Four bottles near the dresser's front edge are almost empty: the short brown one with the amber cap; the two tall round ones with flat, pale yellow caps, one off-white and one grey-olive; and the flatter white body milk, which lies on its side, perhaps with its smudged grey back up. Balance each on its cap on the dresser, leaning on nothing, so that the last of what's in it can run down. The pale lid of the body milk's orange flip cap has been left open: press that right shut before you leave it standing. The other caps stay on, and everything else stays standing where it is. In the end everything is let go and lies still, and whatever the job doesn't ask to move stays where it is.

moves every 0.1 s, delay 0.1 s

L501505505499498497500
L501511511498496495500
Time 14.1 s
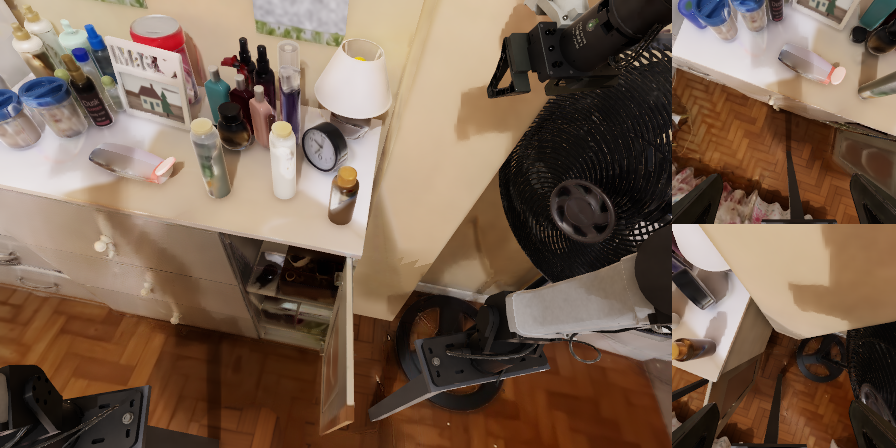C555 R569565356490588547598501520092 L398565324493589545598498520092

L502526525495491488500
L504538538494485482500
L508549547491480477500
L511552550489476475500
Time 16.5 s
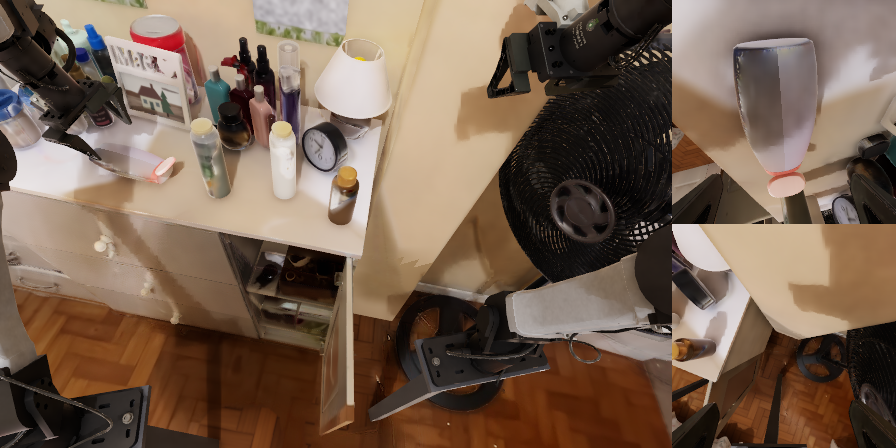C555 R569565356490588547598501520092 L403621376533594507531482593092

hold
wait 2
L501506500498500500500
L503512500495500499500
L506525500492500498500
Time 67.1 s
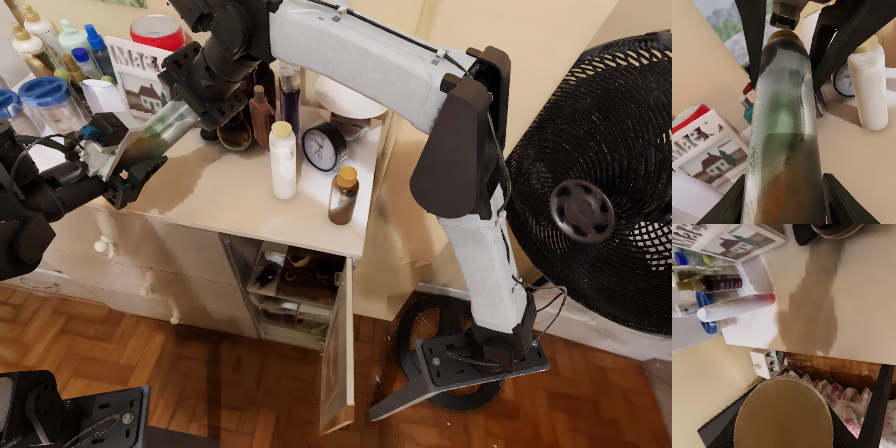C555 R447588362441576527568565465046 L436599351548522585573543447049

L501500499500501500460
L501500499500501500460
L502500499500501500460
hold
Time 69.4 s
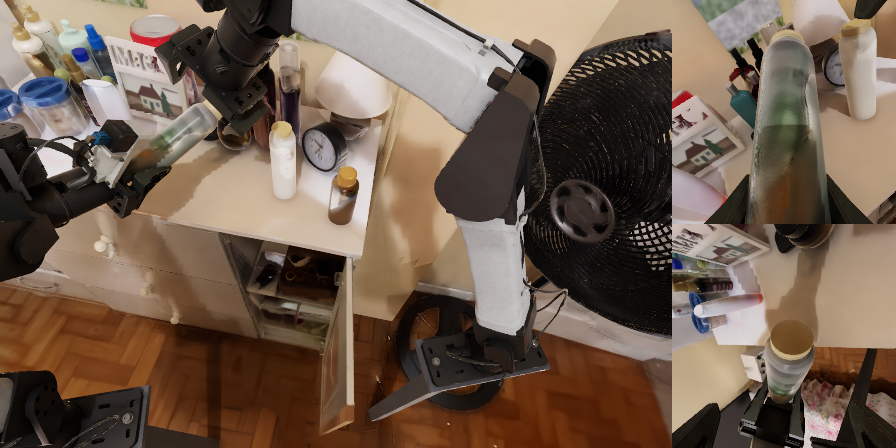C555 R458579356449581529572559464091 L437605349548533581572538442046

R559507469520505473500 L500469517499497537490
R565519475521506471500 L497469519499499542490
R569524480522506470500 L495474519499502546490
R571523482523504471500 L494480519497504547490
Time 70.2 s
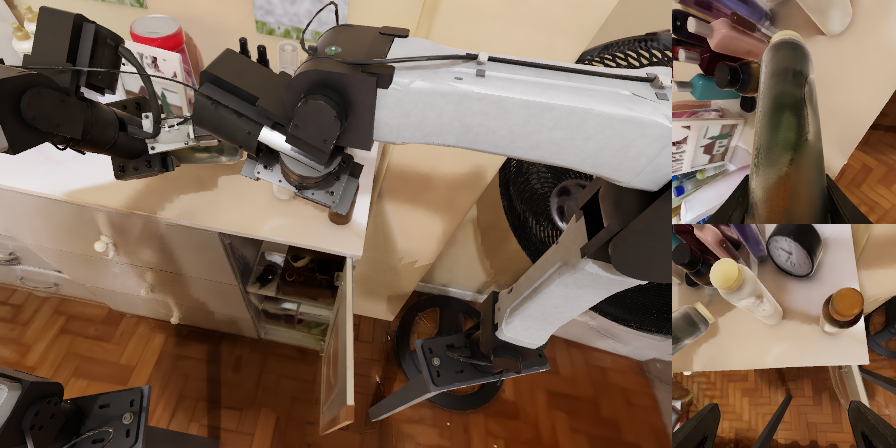C555 R496592333496581558596520479091 L443600352511581558519555419046

R556515489527494482500 L494490516494516545490
R548511492525493486500 L494491515493517544490
R534504497521494491500 L493492514492517543490
R524501500516496494500 L492492514493517541490
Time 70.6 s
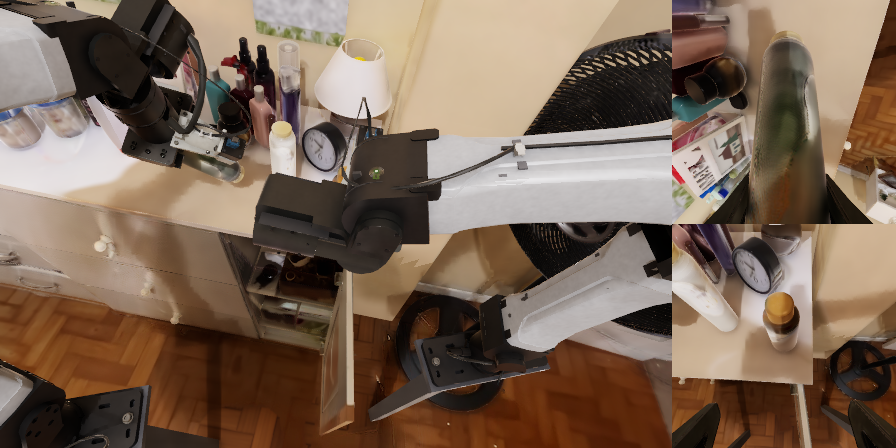C555 R513600327504567574599504490091 L445600353486588546480543412046

R514498503512498497500 L492493514494516538490
R509497503509499498500 L492494512494516536490
R506497502507500499500 L492498511494514532490
R505498502505500499500 L493502510495513530490
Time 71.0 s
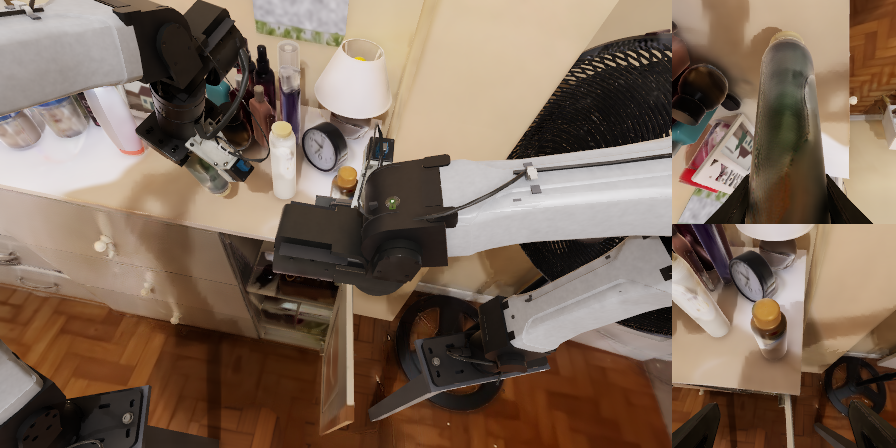C555 R516601326505561579600501493091 L446601355464584540452520415046

R505498502505500499500 L492510509497510524490
R505499501504499499500 L492517508498507520490
R505499501504499499500 L491519506499504514490
R503499501 L490524501498502512490
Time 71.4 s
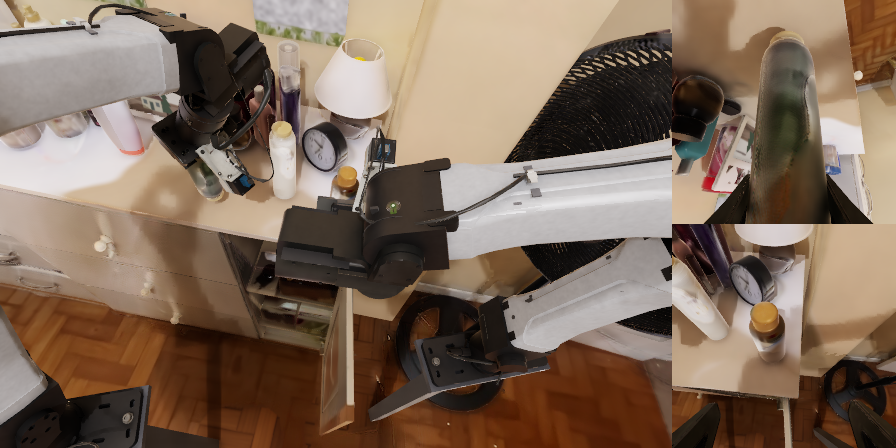C555 R517601327505559581600501493091 L446604358455579542440508420047

L490521498498501510490
L490516498499500509490
L490510498499500508490
L491507498499500508490
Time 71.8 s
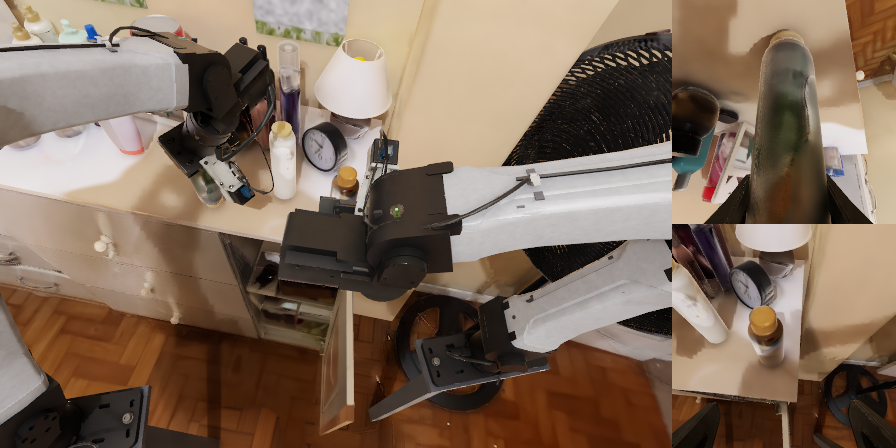C555 R518600327505557582600501494091 L446609359453578542439506421047

L491506498499500508490
L491506498499499508490
L491506498499499508490
L491506498499499507490
L492505498499500506490
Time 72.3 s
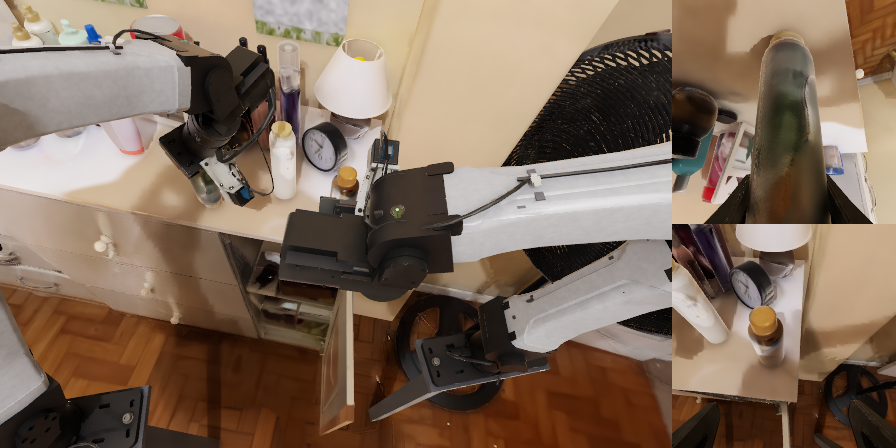C555 R518600327505557582600501494091 L446610359452577542439505421047

L494504498499500505490
L496504499499500503490
L498504499
L499504499
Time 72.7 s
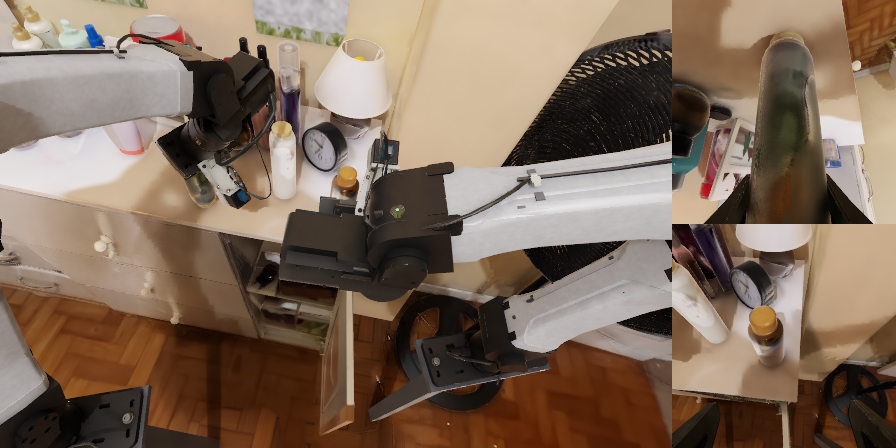C555 R518600327505557582600501494091 L444610358448574543439502421047

L500504499
L500504499
L500504499
L500504499
L500504499
L501504499
L501504499
L501503499
L501503499
L501503499498500499540
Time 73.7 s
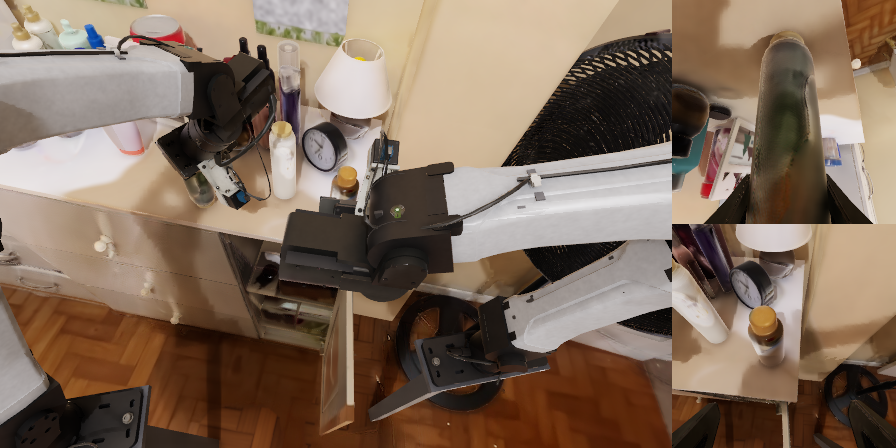C555 R518600327505557582600501494091 L444610358448574543438502421047

L501503499498500499540
L501502499499500499537
L501492501502500499508
L501489502503500499500
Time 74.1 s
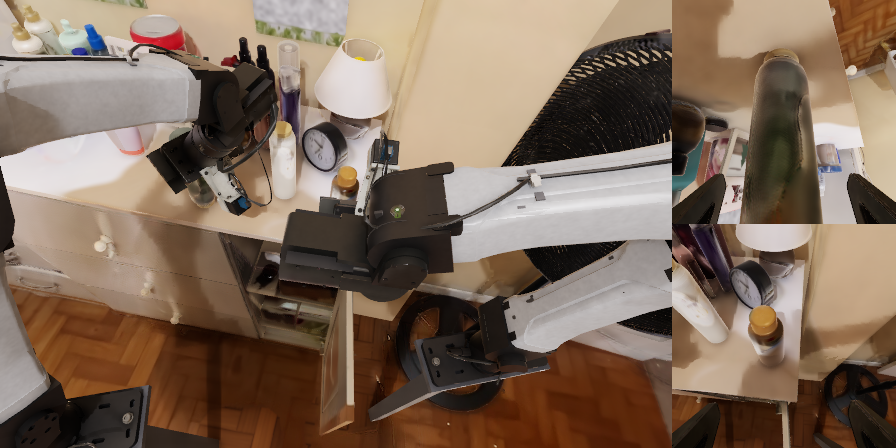C555 R518600327505557582600501494091 L444613358448575540438498421090

L500489502503500499500
L500489502503499499500
L500489502503500499500
L503485501504501499500
L506482499503502499500
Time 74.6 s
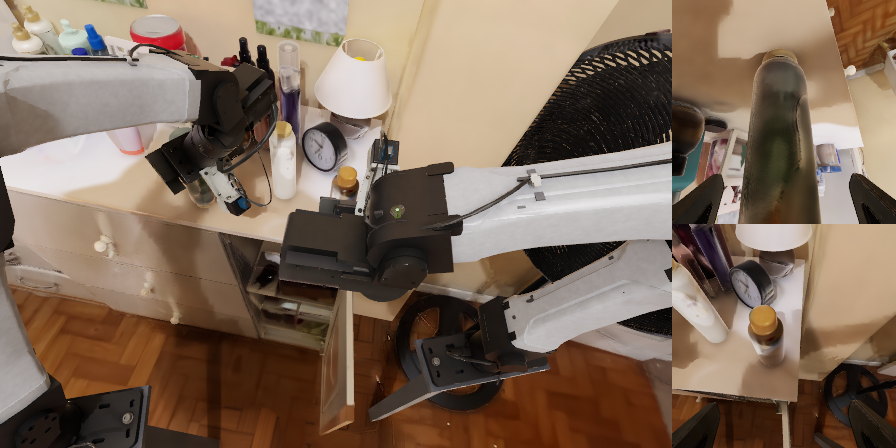C555 R518600327505557582600501494091 L444613357448575540438498421091

L512473493504504499500
L520465488504506498500
L525455482510507494500
L526449477515507490500
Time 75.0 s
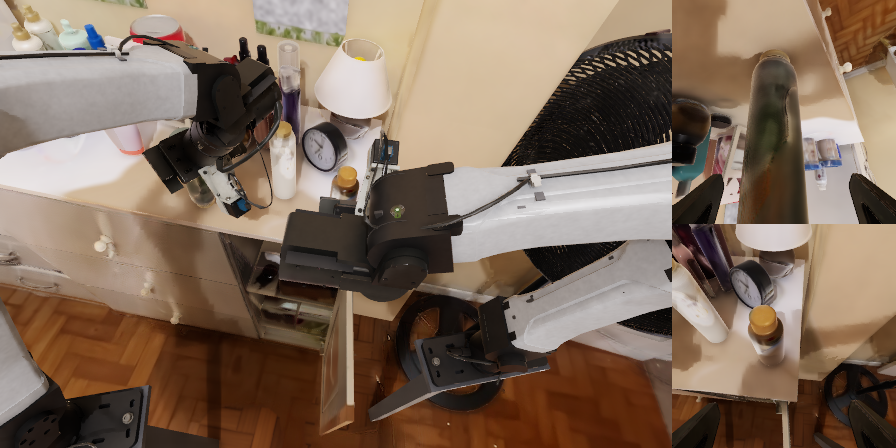C555 R518600327505557582600501494091 L447607353449575542434498425091

R494499503500502500500 L510455474518502486500
R488499506 L494468472517497485500
R471497516500505500500 L470483477515488485500
R456495524500508501500 L454490480513481484500
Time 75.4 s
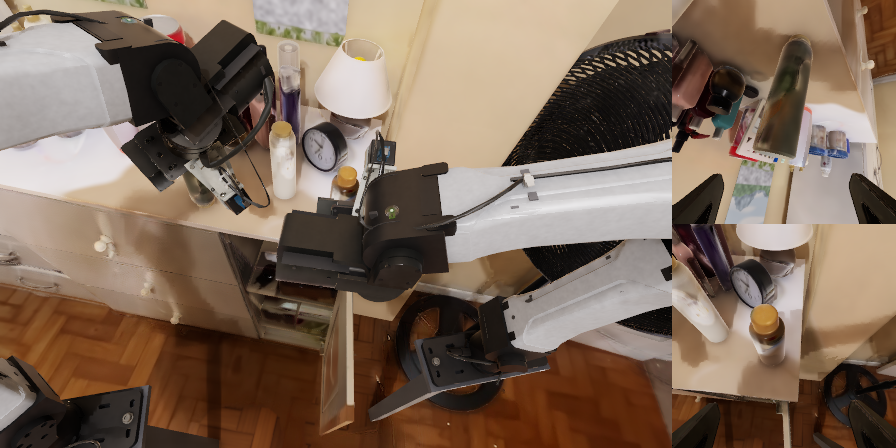C555 R516601327505557582600501493091 L450591345462572559433523429091

R445495535500510501500 L440497484512475485500
R441496541500511500500 L434502487511472485500
R442498547500512500500 L433509489510471486500
R446500550500512500500 L433513490509470487500
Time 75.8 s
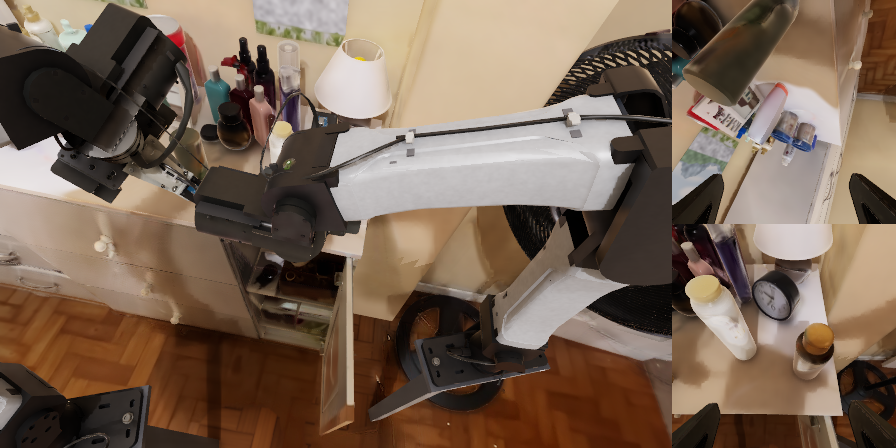C555 R497599338513557581599502483091 L430588339458569559458542420091

R457503547500510500500 L435516490508470488500
R465504543500509501500 L436517491507470489500
R477503532500507500500 L446517492506474491500
R485504524500505500500 L454516494506478492500
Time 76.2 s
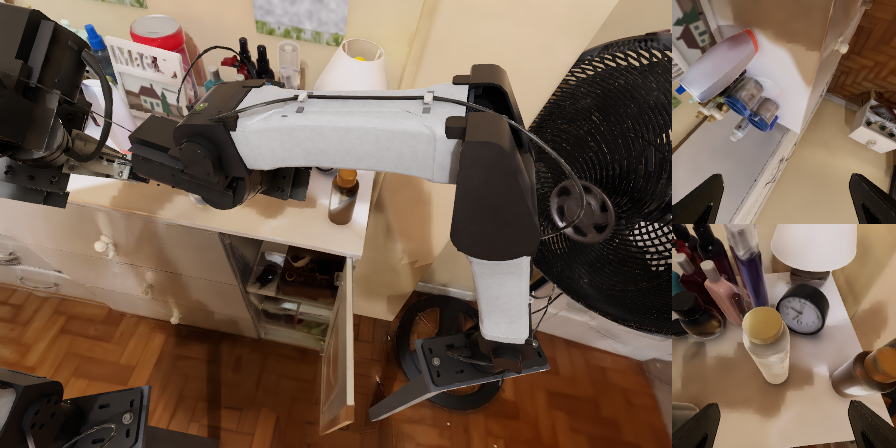C555 R483599351521557579596502473091 L406591336446569549492553416091

R493504515500504499500 L470513495504484493500
R497504510 L479511496503489495500
R499504508 L491509498502494496500
R500505508 L496509499501496497500
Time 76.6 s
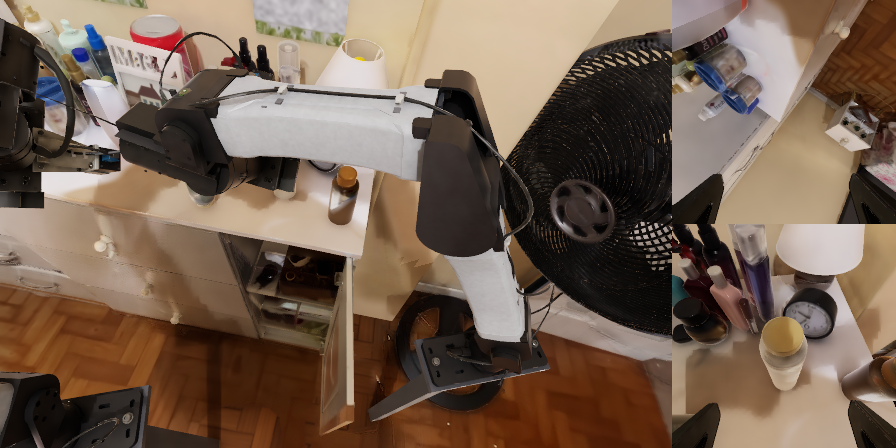C555 R480599354522557579596502471091 L396593334442569542508557418091

R500505508 L499507500501498498500
R500505508 L499507500
R501504506 L499507499
R500502504 L499507499
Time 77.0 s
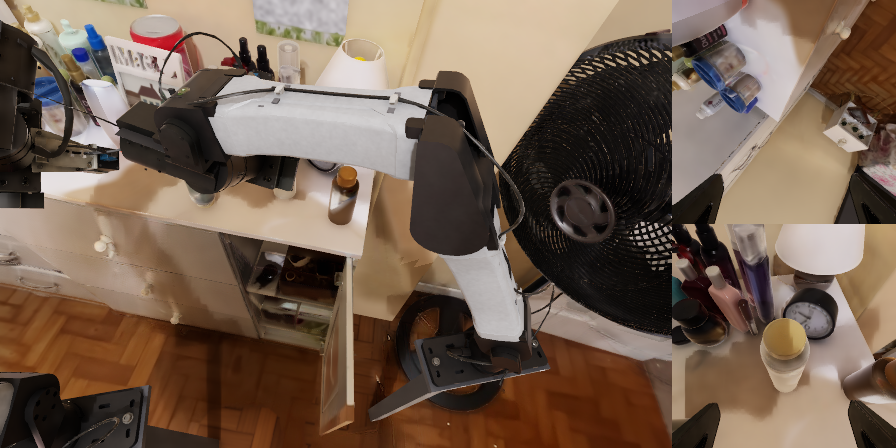C555 R480600356524558578595501470091 L395594334442569542510558419091

R500500502 L499505499
L499503500
hold
hold
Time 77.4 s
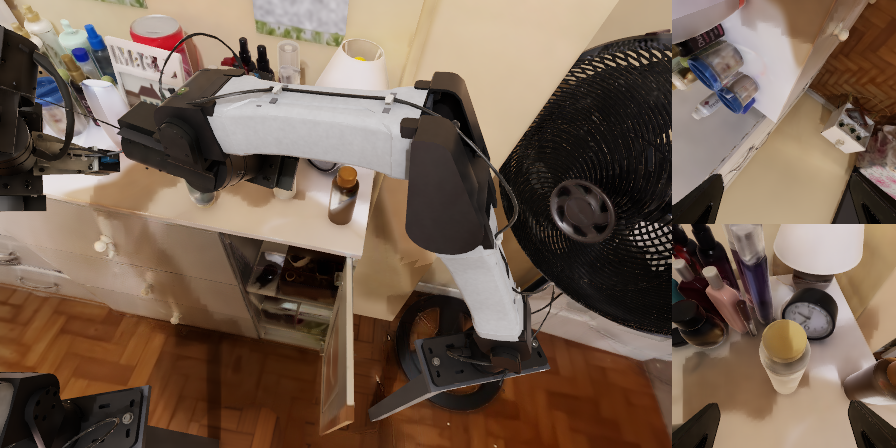C555 R480600356524558578595502469091 L395595334442570542511558419091

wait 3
R502503505
R504506510
R509515521
R515522527499499497500
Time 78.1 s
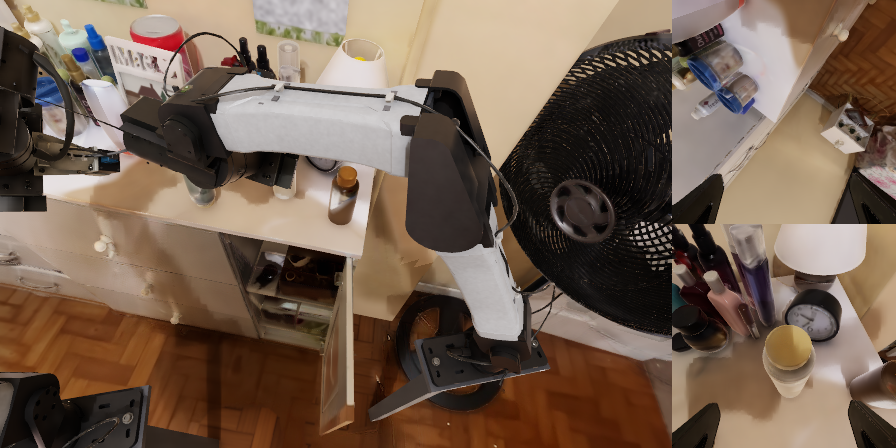C555 R479601359523557578595505468091 L395595334442570542511558419091

R517520526499498495500
R516514521498497494500
R511506512498496496500
R508502507498496497500
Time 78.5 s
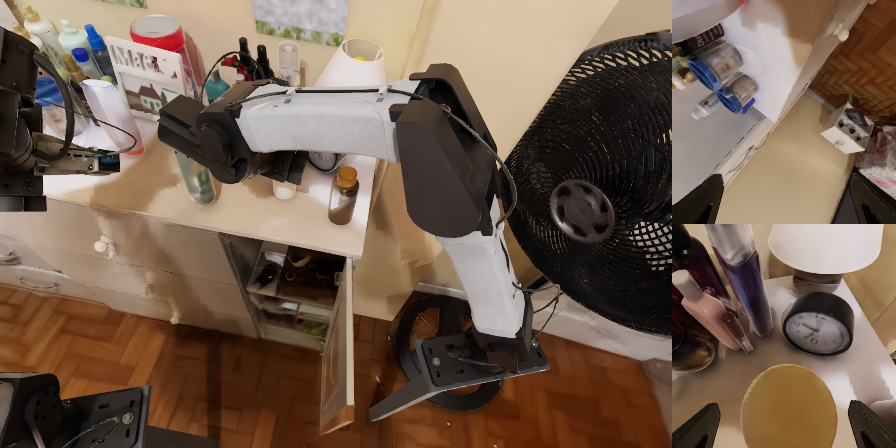C555 R483610370525556579594504467091 L395595334442570542511558419091

R505498501498496497500
R503494498498497499500
R502493496
R502493496
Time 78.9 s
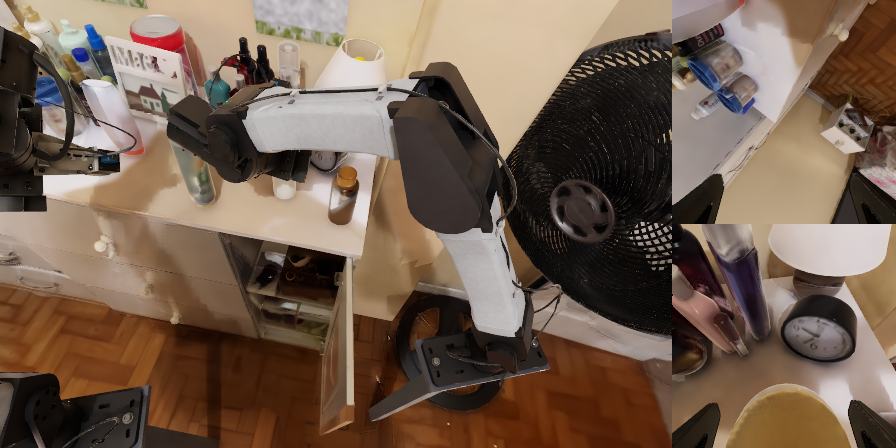C555 R484612371526556578595501468091 L395595334442570542511558419091

R502493496
R502493496
R501492497
R500492498
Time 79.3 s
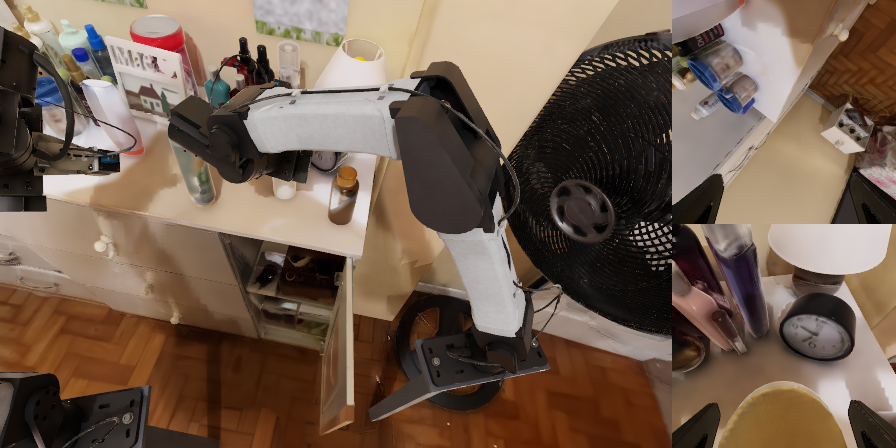C555 R485612370525557578595500469091 L395595334442570542511558419091

R500495499
hold
R500502499
hold
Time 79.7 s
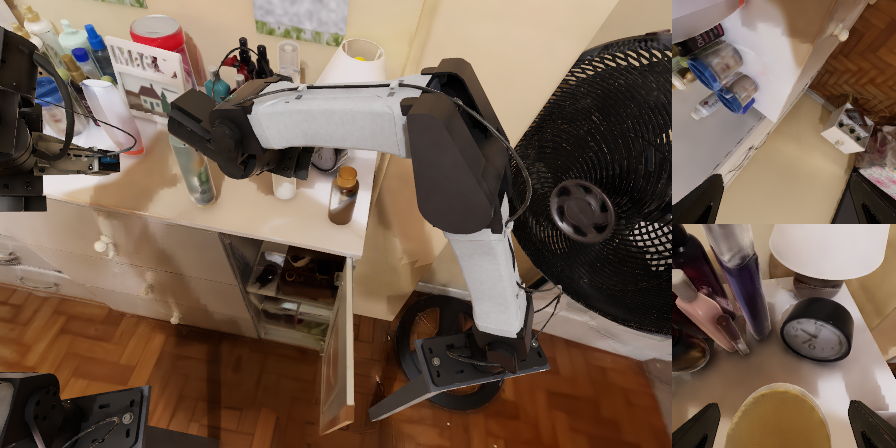C555 R485610370524557578595502469091 L395595334442570542511558419091

hold
hold
hold
R500500500501500500460
R500500500500500500460
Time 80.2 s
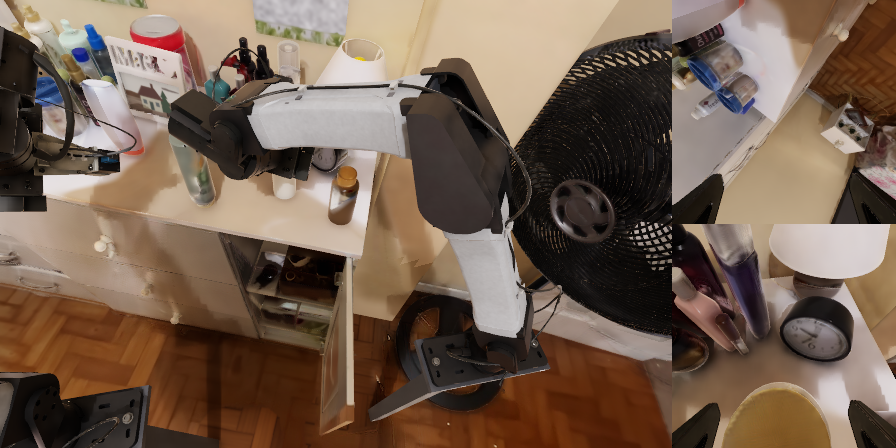C555 R485610370524558578595502469081 L395595334442570542511558419091

R500500500500500499460
R500499500500500499460
R500499500500500500460
R500499501501500500460
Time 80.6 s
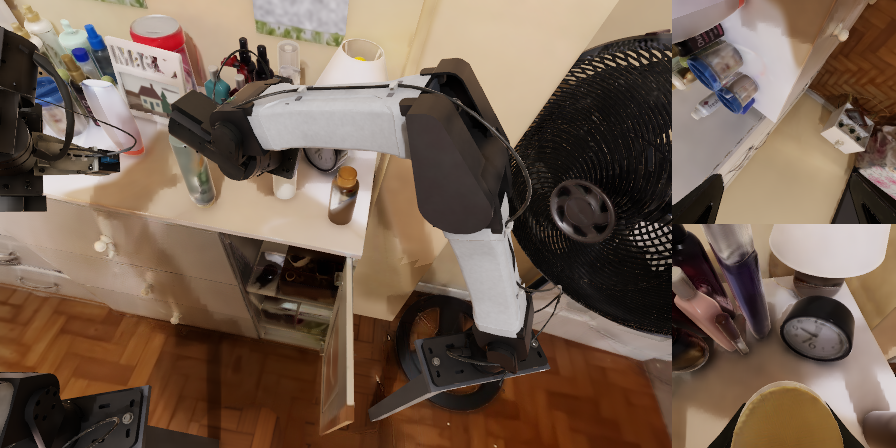C555 R485610370524558578595502469046 L395595334442570542511558419091

R500499500500500500460
R500492500 L507500500502501498500
R500485500 L514500499505503497500
R500469500499500502490 L535501497514507492500
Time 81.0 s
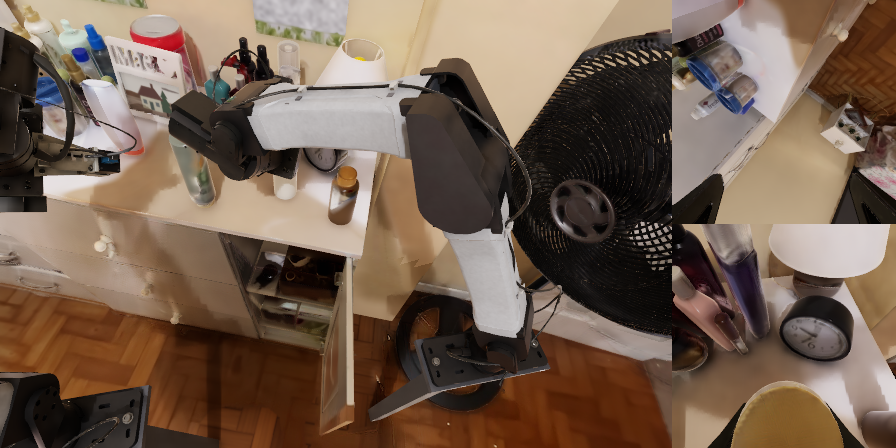C555 R485610370525558578595500469046 L395596334442570542511558419091

R497453502499500506490 L553498495521511487500
R496449502494501515490 L566497492525514481500
R499453502489502521490 L571499492526515477500
R504462500481503528490 L574501492524516473500
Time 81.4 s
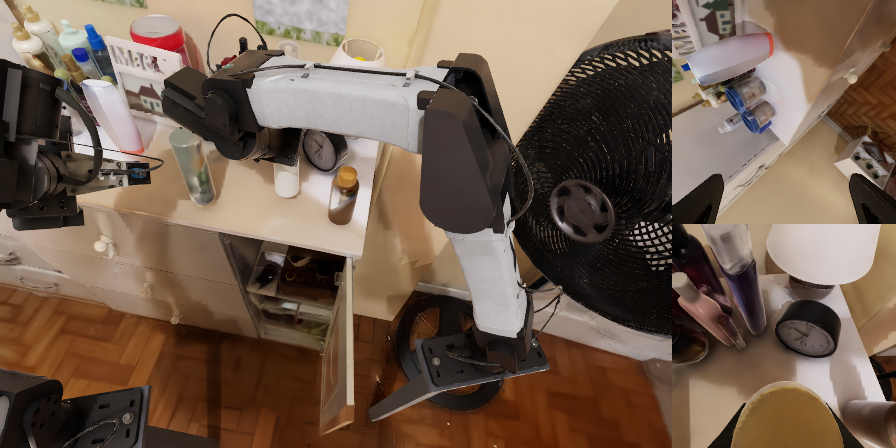C555 R486602368524565572595499470046 L412596333457563565508574433091

R504471498476503533490 L574503492521517470500
R503478494473503537490 L573503493518517468500
R500481490471502538490 L573503492515517466500
R498483487472502540490 L573503495513516465500
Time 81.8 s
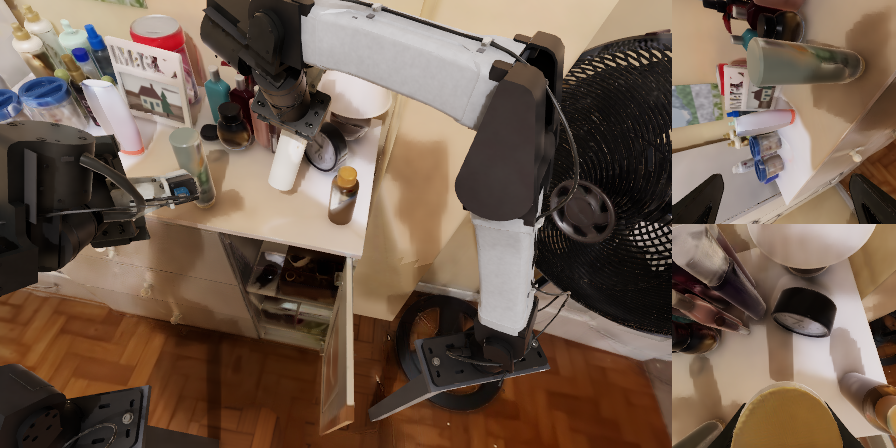C555 R491595369506585552591516463046 L436596332490549587520586453091

R497485484472501540490 L572503498511515464500
R495489483475500537490 L569505505508513463500
R493490483478499534490 L567510509505512464500
R490491484484498527490 L558512512503510467500
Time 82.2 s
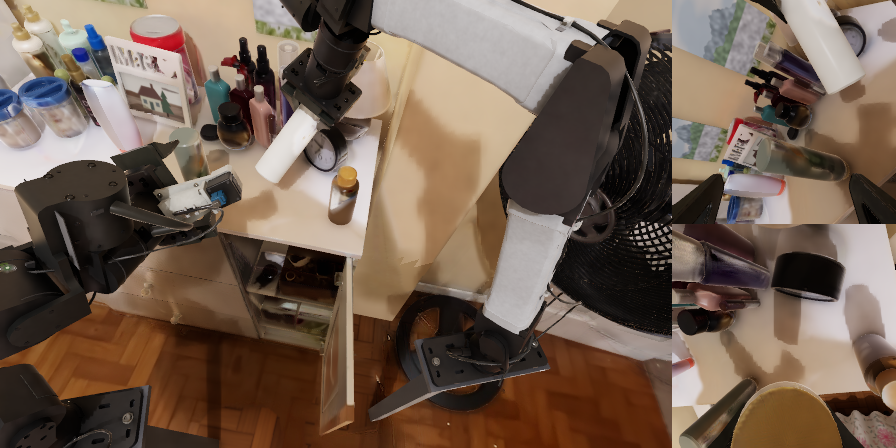C555 R495592368477592530580536452046 L459593335521526594548581467091

R489491486488497521490 L550513512501508471500
R489490489492497515490 L535512509499506480500
R490490492495498511490 L526510505498505486500
R492490495497499508490 L517503502498504491500
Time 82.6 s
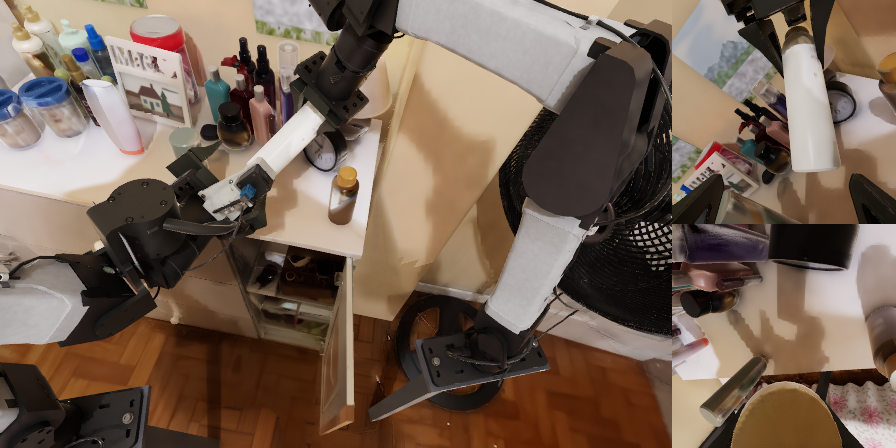C555 R495592365463591520574542448046 L473596340532512594567567468091

R494490497498500507490 L513500500498503494500
R495490498499500506490 L510497499499503496500
R495490498499500506490 L510496499500503497500
R496491498500500505490 L510496499500503497500
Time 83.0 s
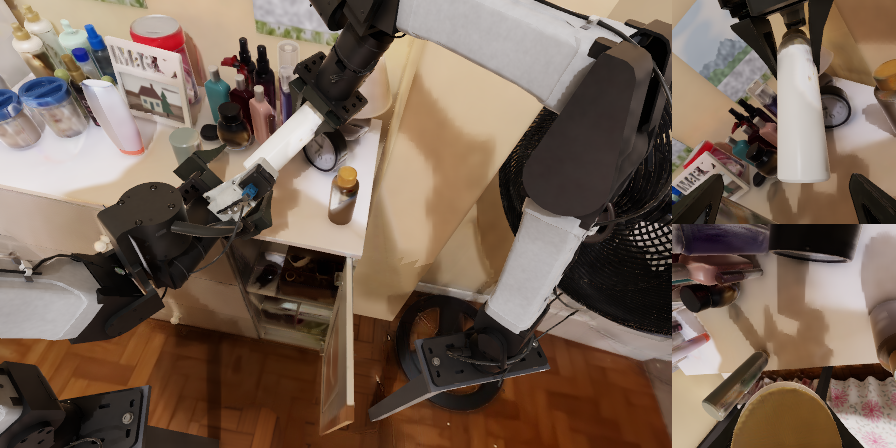C555 R494591365460590518574543448046 L474597341533512593570564467091

R497493499500500504490 L509496499500503498500
R498497499 L508496500
L506495501
R500502501 L504495502
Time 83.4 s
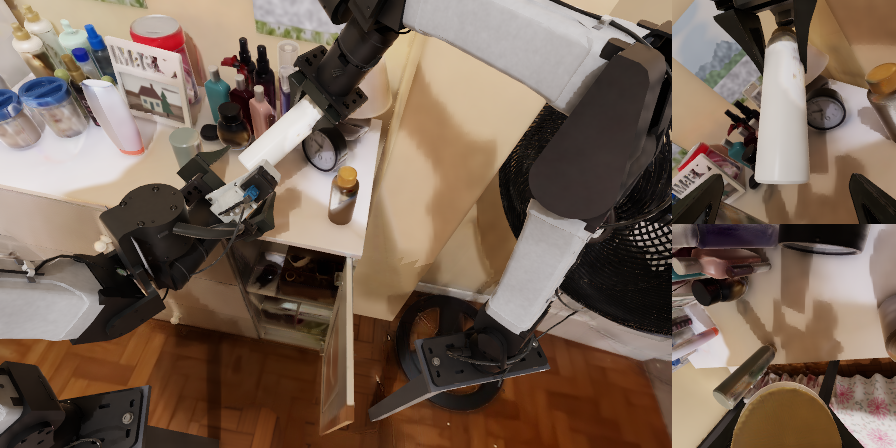C555 R493589364456588518572546448046 L476597340535512593570563465091

R500502501 L503495501
R500502501 L501497501
R500502500
R500502500
